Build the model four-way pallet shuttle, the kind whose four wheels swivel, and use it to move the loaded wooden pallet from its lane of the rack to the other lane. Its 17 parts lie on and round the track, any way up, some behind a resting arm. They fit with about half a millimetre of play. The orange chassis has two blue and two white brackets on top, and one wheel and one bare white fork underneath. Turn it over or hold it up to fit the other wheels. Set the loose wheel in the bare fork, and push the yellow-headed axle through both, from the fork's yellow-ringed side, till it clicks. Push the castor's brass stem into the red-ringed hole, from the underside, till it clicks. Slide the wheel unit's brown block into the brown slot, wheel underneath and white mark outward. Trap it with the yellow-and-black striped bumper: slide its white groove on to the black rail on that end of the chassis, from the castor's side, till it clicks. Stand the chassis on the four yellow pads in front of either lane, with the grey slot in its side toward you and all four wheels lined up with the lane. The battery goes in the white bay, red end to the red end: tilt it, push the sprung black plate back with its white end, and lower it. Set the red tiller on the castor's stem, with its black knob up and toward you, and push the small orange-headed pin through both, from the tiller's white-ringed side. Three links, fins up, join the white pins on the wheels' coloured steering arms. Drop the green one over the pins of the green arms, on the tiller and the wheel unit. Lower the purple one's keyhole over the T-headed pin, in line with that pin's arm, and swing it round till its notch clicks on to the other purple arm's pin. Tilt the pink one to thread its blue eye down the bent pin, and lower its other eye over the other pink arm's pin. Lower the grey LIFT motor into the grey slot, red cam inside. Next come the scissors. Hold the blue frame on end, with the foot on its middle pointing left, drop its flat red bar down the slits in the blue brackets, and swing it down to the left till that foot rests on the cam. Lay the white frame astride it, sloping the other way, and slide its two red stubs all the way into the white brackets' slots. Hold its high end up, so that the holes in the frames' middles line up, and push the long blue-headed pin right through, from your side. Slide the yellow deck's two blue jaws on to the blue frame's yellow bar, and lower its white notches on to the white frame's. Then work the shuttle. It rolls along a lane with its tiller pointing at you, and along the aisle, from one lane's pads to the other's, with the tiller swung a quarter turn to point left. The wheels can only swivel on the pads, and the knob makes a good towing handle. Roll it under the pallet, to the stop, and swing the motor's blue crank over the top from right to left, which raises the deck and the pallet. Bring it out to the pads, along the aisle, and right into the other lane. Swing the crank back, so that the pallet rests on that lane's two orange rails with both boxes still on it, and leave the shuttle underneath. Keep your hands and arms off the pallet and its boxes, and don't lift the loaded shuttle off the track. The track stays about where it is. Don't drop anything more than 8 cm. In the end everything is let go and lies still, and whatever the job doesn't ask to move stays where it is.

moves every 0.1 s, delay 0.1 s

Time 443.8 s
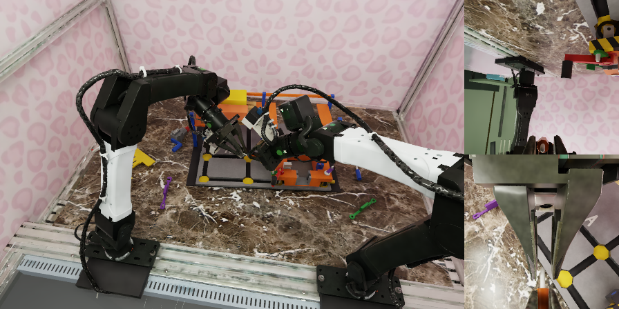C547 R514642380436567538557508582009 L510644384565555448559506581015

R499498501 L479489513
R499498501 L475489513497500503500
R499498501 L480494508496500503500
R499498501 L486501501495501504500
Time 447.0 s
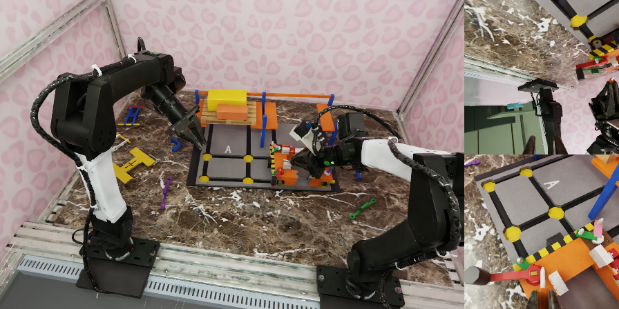C547 R547658388432561540552501586009 L481639386562569463567478571015

R506521482504491506492 L479504508521508501500
R498521484504492506492 L477505508524509502500
R495525485501493505492 L472505510527510503500
R493526486498495504492 L469503511529511504500
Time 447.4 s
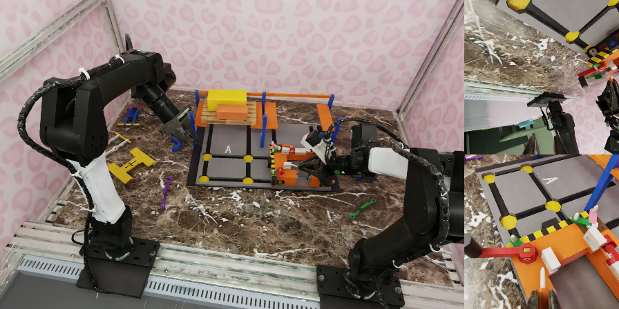C547 R552662386428555542548497588009 L475639388559576472572467561015

R491518489498495504492 L469503513530512505500
R493513489498497504492 L468505513529513507500
R494511487497497503492 L467505513529513509500
R494511486495497503492 L467504513529513510500
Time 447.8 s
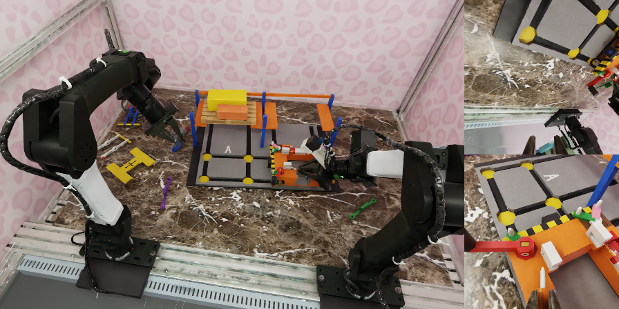C547 R552665387427554542547495588009 L466639390553584487579457544015

R494511485494497503492 L466503513529513512500
R494511485494497503492 L465502514528514513500
R495510485494498503492 L464501514528514514500
R496508489495499502492 L463501515527514515500
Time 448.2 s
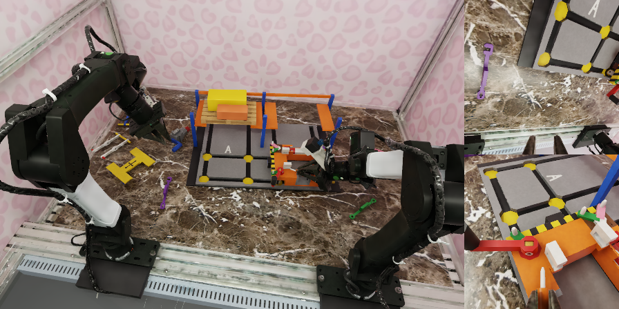C547 R551666385426553541546496589009 L456639392544590502587457525015

R497504493497499501492 L462501514527513517500
R498502496 L462499514526513519500
R499501497 L461498513525513520500
R499501498 L462496513524512521500
